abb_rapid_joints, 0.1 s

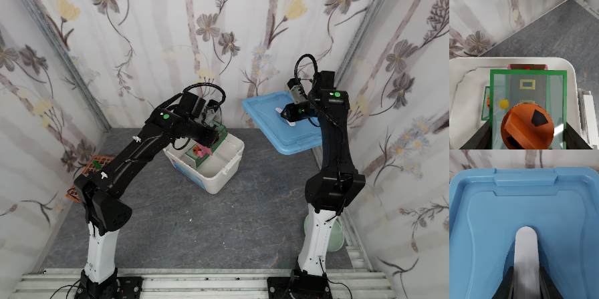R joints -7 129 147 -69 -24 -20, 548 -307 290, 63 33 -71, 40 -92 -7, 26. L joints -35 123 132 -58 2 3, 457 -9 263, 53 -39 -75, -61 -79 -3, 65. Camera -57 -60 803, 63 -1 -77, 0 -100 1
T_ROB_R: MoveAbsJ [-7.3,128.6,147.0,-68.9,-23.6,-20.4], vmax, fine, tool0;
T_ROB_R: g_MoveTo 26.0;
T_ROB_L: MoveAbsJ [-35.0,122.7,131.9,-57.8,1.7,3.5], vmax, fine, tool0;
T_ROB_L: g_MoveTo 65.5;

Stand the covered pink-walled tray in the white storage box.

T_ROB_R: g_MoveTo 0.0;
T_ROB_L: MoveAbsJ [-35.0,127.1,135.0,-61.3,1.7,3.4], vmax, fine, tool0;
T_ROB_L: g_MoveTo 49.3;
